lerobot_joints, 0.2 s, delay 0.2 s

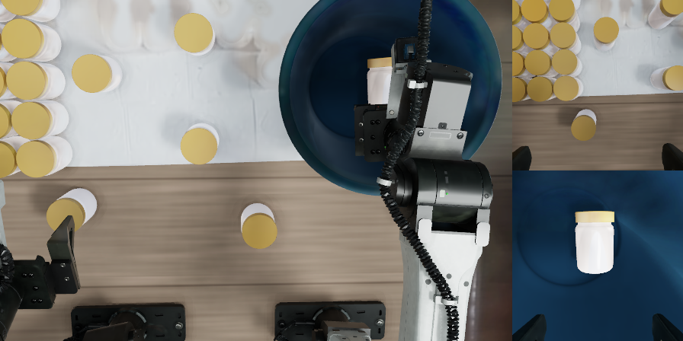R joints -4 104 97 -70 10 -10, 384 -236 174, 22 -18 -96, 6 -98 20, 76. L joints 12 77 99 -86 5 12, 269 223 304, 44 0 -90, -1 -100 -1, 94. Camera 431 -17 855, -18 -3 -98, 0 -100 3
{"right_j1.pos": -4.2, "right_j2.pos": 103.6, "right_j3.pos": 97.2, "right_j4.pos": -70.3, "right_j5.pos": 9.7, "right_j6.pos": -10.1, "right_grip.pos": 81, "left_j1.pos": 12.0, "left_j2.pos": 77.3, "left_j3.pos": 98.8, "left_j4.pos": -85.7, "left_j5.pos": 5.3, "left_j6.pos": 11.6, "left_grip.pos": 100}

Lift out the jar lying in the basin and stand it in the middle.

{"right_j1.pos": -2.4, "right_j2.pos": 109.7, "right_j3.pos": 95.0, "right_j4.pos": -62.7, "right_j5.pos": 15.9, "right_j6.pos": -9.1, "right_grip.pos": 79, "left_j1.pos": 12.0, "left_j2.pos": 77.3, "left_j3.pos": 98.8, "left_j4.pos": -85.7, "left_j5.pos": 5.3, "left_j6.pos": 11.6, "left_grip.pos": 100}
